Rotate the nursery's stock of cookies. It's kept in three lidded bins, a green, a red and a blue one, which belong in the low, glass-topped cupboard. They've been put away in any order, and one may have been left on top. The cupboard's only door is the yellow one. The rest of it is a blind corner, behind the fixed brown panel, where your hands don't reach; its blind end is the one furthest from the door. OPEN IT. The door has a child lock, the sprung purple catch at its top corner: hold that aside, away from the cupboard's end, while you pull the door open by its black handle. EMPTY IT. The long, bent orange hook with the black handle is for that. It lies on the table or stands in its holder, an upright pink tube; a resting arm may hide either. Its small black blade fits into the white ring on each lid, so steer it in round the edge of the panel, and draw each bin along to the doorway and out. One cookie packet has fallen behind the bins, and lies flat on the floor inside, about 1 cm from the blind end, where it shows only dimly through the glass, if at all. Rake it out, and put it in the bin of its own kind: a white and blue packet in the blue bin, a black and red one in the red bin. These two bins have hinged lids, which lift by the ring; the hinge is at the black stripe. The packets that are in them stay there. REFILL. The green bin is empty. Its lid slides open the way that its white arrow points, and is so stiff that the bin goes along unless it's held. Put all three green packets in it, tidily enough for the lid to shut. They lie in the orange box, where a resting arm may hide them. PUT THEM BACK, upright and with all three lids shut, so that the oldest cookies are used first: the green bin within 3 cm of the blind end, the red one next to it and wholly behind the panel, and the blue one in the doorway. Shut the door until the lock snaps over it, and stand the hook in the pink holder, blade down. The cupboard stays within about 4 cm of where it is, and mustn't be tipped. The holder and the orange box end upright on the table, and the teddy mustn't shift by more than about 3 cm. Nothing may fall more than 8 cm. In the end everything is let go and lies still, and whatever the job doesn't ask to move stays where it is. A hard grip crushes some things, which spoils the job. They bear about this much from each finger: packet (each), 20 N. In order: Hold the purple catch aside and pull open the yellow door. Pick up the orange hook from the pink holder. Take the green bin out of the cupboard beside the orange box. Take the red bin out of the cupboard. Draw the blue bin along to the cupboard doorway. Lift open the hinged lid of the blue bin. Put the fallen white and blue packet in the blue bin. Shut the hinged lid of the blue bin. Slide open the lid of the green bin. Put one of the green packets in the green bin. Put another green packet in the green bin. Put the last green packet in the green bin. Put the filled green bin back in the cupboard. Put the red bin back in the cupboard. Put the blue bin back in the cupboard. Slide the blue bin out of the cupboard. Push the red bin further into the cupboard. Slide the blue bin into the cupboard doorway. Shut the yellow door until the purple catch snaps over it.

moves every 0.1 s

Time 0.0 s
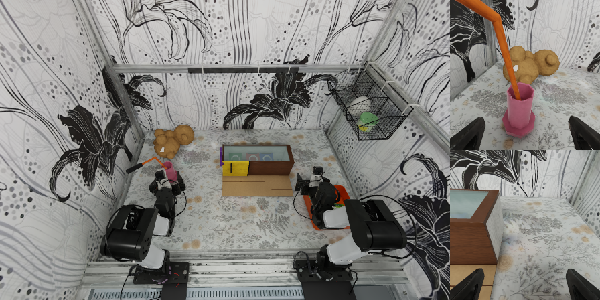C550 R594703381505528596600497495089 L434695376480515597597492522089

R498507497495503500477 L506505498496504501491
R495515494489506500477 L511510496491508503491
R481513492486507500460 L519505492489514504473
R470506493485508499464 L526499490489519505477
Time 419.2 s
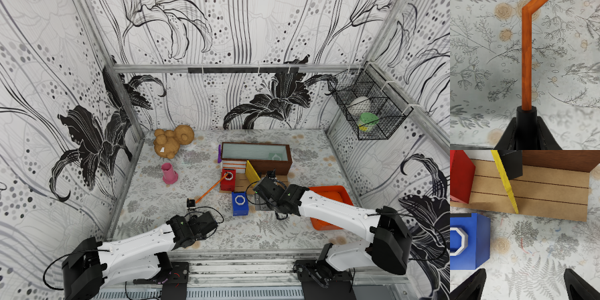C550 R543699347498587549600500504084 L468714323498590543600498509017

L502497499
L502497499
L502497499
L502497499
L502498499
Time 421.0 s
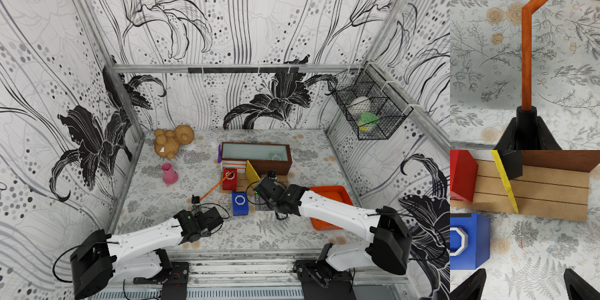C550 R543699347498587549600500504085 L472712325496591541600500509017

L512496509499500502490
L512496511499499502490
L512496512499498502490
L511497513499498502490
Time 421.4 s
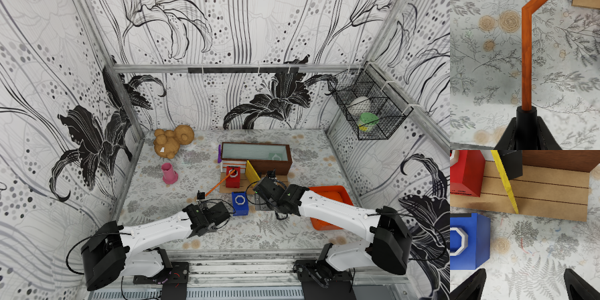C550 R543699347498587549600500504085 L477711328494592540599502510017

L510497514499497501490
L509497515499497501490
L509498515500497501490
L509498515500497501490
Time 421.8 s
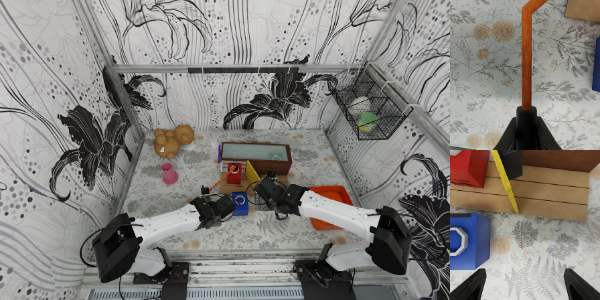C550 R543699347498587549600500504085 L480710333492592538599503513017

L509498515500497501490
L509499516500497501490
L509499516500496501490
L508499516500496501490
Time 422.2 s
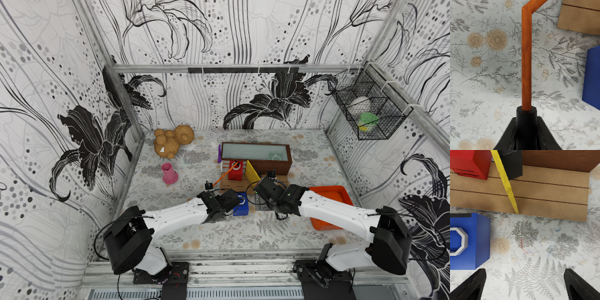C550 R543699347498587549600500504085 L484709338490592538599504516017

L508499516500497500490
L507500516500497500490
L507500516500497500490
L508500517501497501490
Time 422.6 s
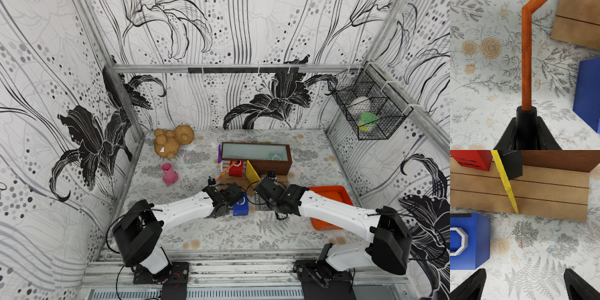C550 R543699347498587549600500504085 L487709342489592537598504519017

L509500517501497500490
L508501517501497500490
L506501517501496500490
L504501517501496500490
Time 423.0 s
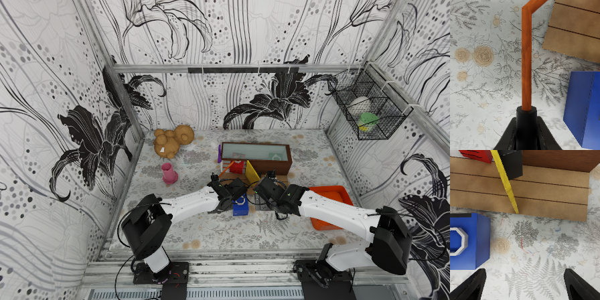C550 R543699347498587549600500504085 L490709347488592537598504521017

L503501516501496500490
L502501513501497500490
L501500510
L500501506
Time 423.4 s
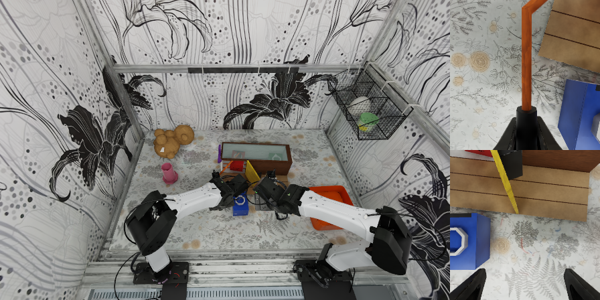C550 R543699347498587549600500504085 L491709350488592537597504523017

L499500505
L498500505
L498501505
L497501504
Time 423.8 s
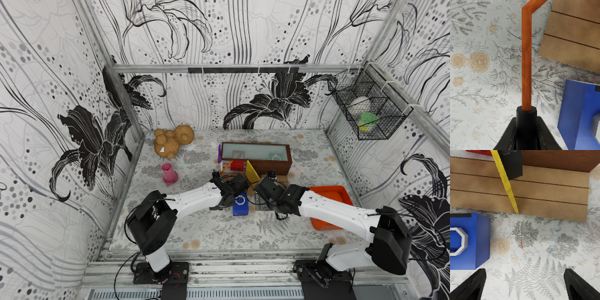C550 R543699347498587549600500504085 L491709350488592537597504523017

L497501502
L495501499
L493501496
L493501496
L492501494500499501490
L490500491
L489500490500500501490
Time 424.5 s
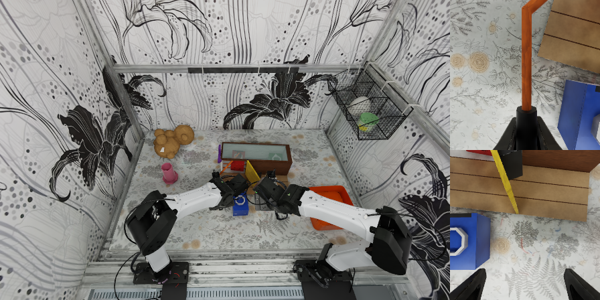C550 R543699347498587549600500504085 L491709350488592537597503523017

L490500491
L492499492
L494499494
L494499494
L494499494
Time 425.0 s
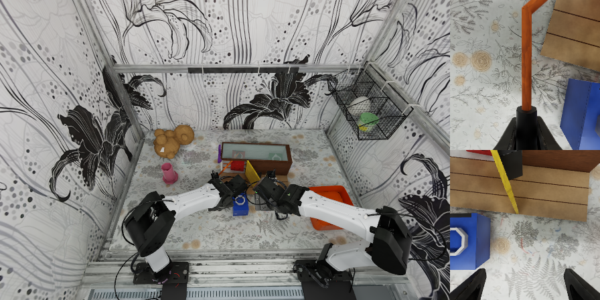C550 R543699347498587549600500504085 L490709349488592537597503523017

L494499494
L495499495
L497499496
L498500498
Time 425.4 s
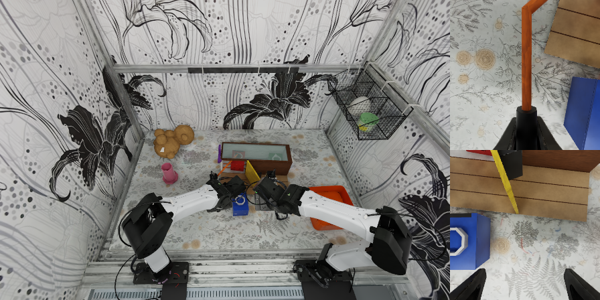C550 R543699347498587549600500504085 L489709348488592537597504523017

hold
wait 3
L500500499
L501500497
L504499496499500499490
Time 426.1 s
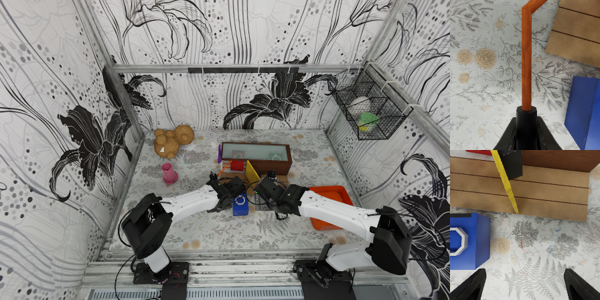C550 R543699347498587549600500504085 L489709348488592537597504523017

L506498495498501498490
L503498498498503498490
L501498500499505498490
L498498502499507498490
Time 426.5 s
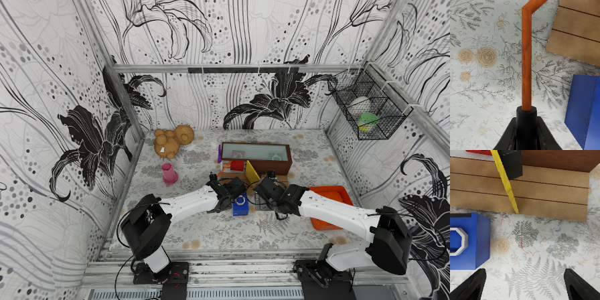C550 R543699347498587549600500504085 L488709347488592537597504522017

L497499504499509498490
L496500506499509498490
L497500507499509498490
L497501507499509497490
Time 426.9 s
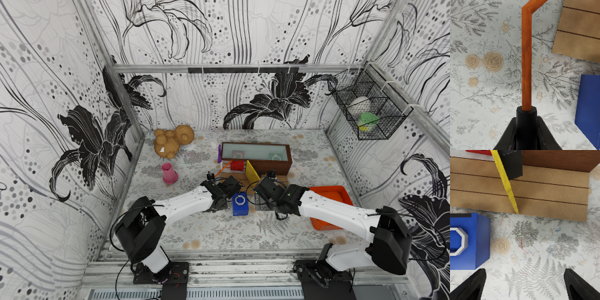C550 R543699347498587549600500504085 L484708348489592537598505517017

L497501508498509497490
L497500508498509497490
L498500508499509497490
L498501507499509497490
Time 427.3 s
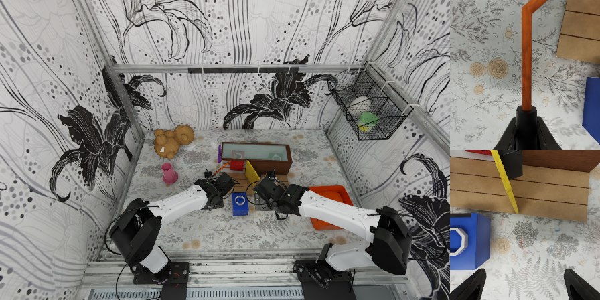C550 R543699347498587549600500504085 L481708350491592537599505512017

L498501507499509497490
L498501508499509497490
L498501508499509497490
L498501508499509498490
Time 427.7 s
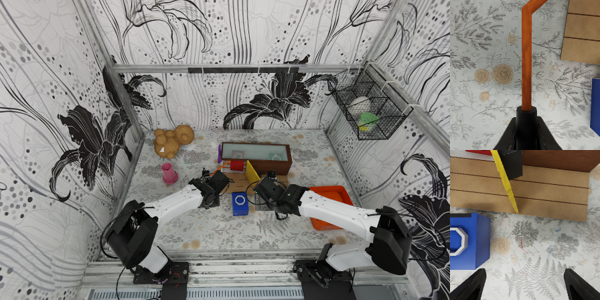C550 R543699347498587549600500504085 L478708352493592537600505507017

L498501508499510498490
L497501508499509498490
L497501507499509497490
L499501506499507497490
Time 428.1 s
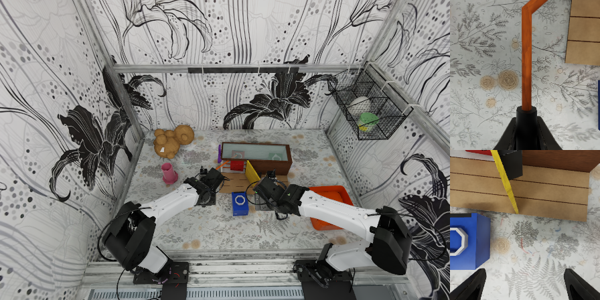C550 R543699347498587549600500504085 L475708354494592538600505502017

L500501504499505497490
L505501504499504497490
L507501504499503497490
L512501505499504497490
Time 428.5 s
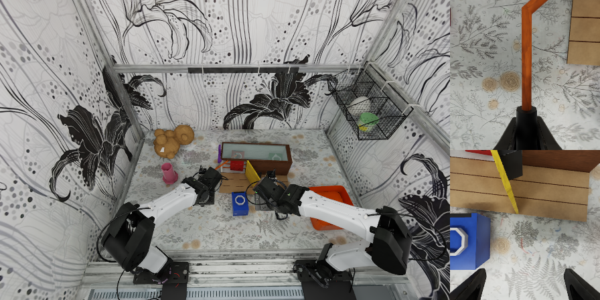C550 R543699347498587549600500504085 L474708354495593538600505501017

L517501507499506497490
L518501511499510497490
L519501515499514497490
L518501517499516497490
L518501517499517497490
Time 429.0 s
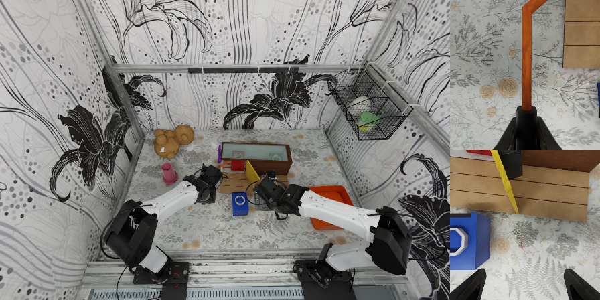C550 R543699347498587549600500504085 L475708357496592538600506495017

L519500517499518497490
L520501517499518497490
L524501517498517497490
L528501516498515497490
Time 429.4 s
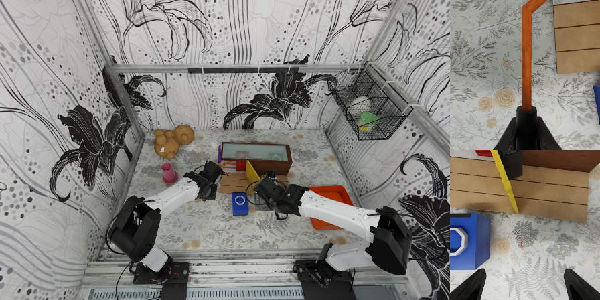C550 R543699347498587549600500504085 L477708361500592538599506486017

L530501516498515497490
L530502516498515497490
L528501518499516497490
L527502520499517497490
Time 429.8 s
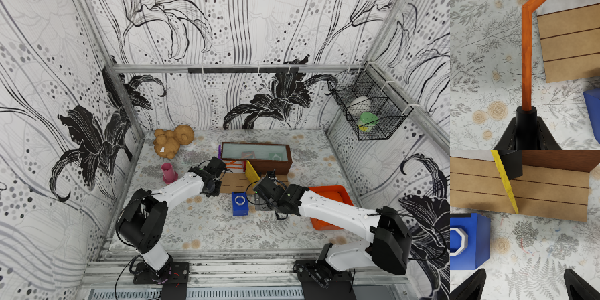C550 R543699347498587549600500504085 L482708366502593537597506478017

L526502520499516496490
L525502519499515496490
L521502514499512496490
L519501513499511496490
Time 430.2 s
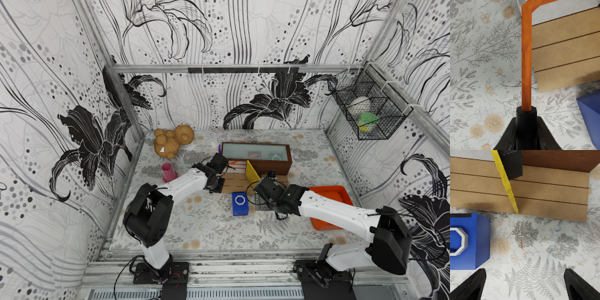C550 R543699347498587549600500504085 L486708369505593537595506470017

L519501512499511496490
L519501512499510496490
L518501511499509496490
L517501510499509496490
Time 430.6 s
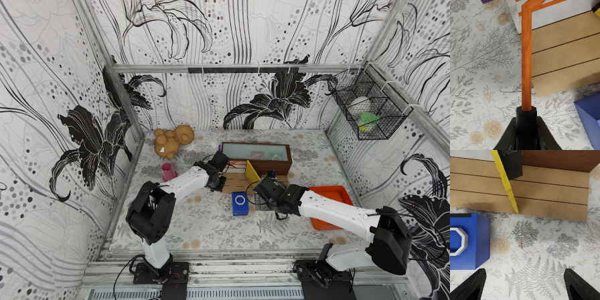C550 R543699347498587549600500504085 L487708371507593536594506466017

L515501508499508496490
L514502507499507496490
L512502506499506496490
L511501506500506496490
L509502505499506496490
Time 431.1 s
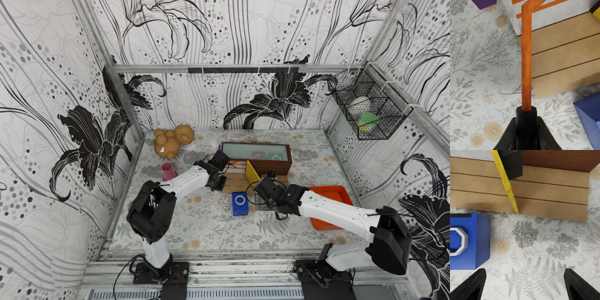C550 R543699347498587549600500504085 L488708372507593536594506465017

L506502504499506496490
L507502504500506496490
L508502503500506497490
L508501503500505497490
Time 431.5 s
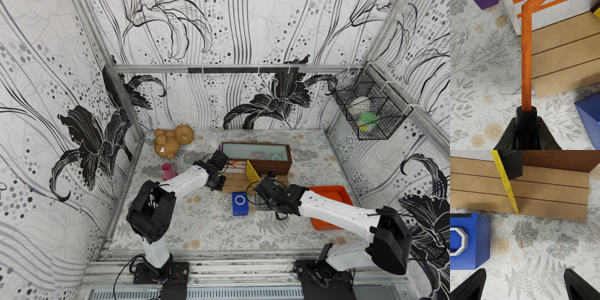C550 R543699347498587549600500504085 L487708372508593536593506465017

L508501503500505497490
L509501503500505497490
L509501503500506496490
L508501503500505497490
L508501503500504497490
L506501503500502498490
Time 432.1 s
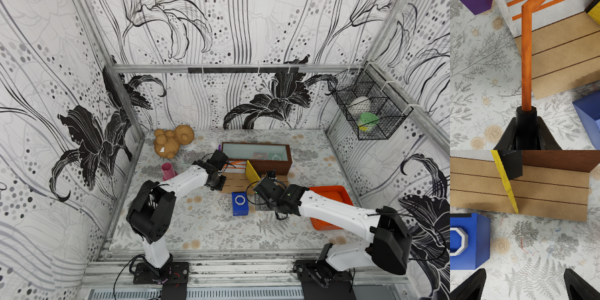C550 R543699347498587549600500504085 L488708372510593535592505462017

L505501502
L504501501
L503500501
hold
